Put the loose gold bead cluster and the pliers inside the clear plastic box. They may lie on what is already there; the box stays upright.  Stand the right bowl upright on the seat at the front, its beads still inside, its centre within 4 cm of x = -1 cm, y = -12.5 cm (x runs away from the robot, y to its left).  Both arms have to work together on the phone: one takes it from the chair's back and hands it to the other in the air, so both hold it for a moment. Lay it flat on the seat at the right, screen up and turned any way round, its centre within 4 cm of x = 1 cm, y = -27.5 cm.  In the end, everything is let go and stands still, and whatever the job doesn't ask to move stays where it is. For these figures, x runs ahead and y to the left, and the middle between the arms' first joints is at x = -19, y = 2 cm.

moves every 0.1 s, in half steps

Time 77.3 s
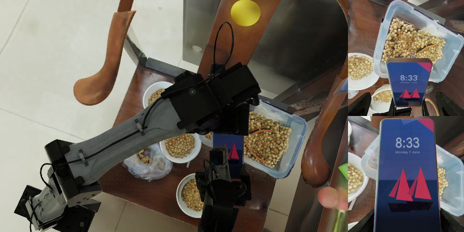C576 R533686264530565570593465492077 L527670287533594504594468490091

R508462469496504508490 L430482538
R509450474499506508490 L436492536
R508440469500506513490 L445490534
R509452448489506517490 L454490526
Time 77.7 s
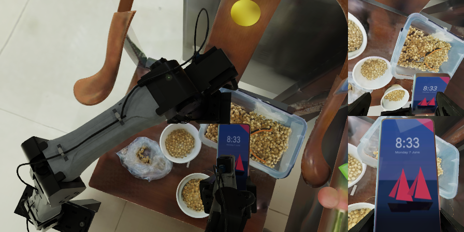C576 R535683255530572562595469489077 L518669292532595504594468491091

R508464451487506519490 L461492519
R505462454487504519490 L475490513
R503464445482502523490 L485492507
R503470453484500519490 L491494505
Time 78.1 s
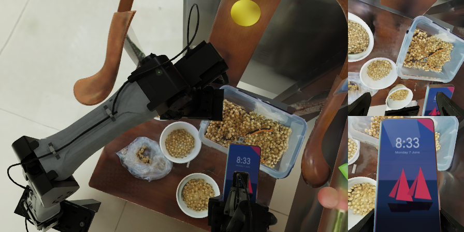C576 R538680243527583549596478484077 L515669293532595503594468489091

R501468455487498519490 L491494505
R500470448482498523490 L491494505
R501476455484498519490 L491494505
R501480460486500517490 L494494505
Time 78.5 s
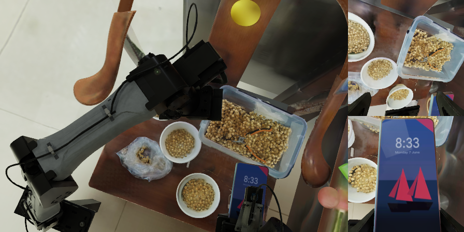C576 R540677232521591537597486480077 L514668294533595503594468490091

R497486450484506521490 L495494504
R488514455484518521490
R484538472489526517490
R477562491493536514490
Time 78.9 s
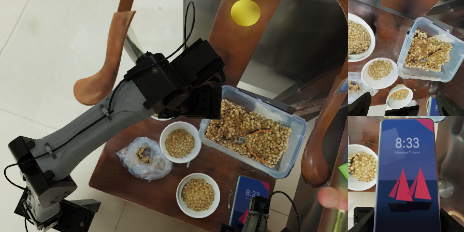C576 R539680225516595528596492472077 L514668294533594503594468490091

R473582496493548514490
R489586499499546508490
R506590492502544506490
R511574485501532504490
